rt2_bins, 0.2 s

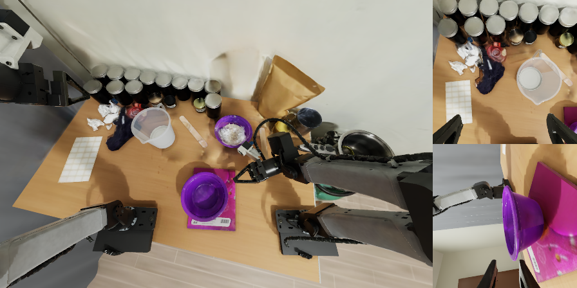R 127 -69 93, -33 93 -17, 5 -16 -99, 26. L 277 351 325, 51 1 -86, -3 -100 -3, 93. Camera 57 -2 572, 38 1 -92, 2 -100 0

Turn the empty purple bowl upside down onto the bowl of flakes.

0 126 129 122 127 130 128 167 128 128 128 128 128 128 0
